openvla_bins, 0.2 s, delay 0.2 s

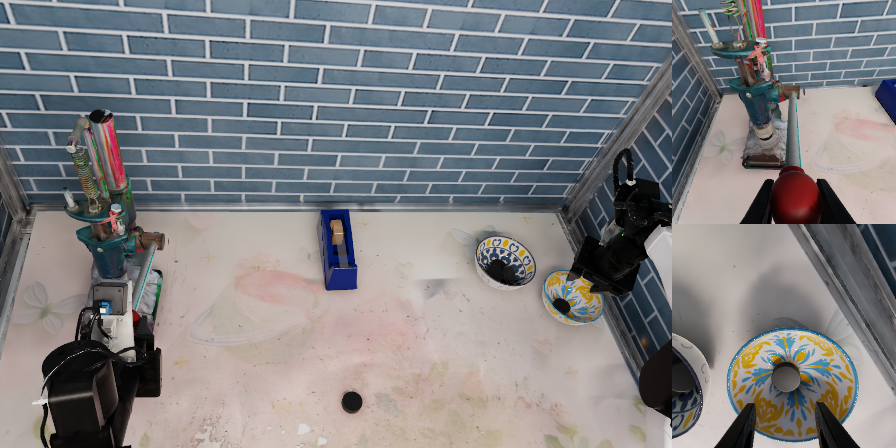R 463 108 1035, -10 46 88, 86 48 -15, 44. L -261 129 696, -13 -48 87, 98 6 17, 32. Camera 888, 14 -62 -77

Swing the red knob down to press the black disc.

128 128 128 129 128 129 114 127 116 121 146 124 131 52
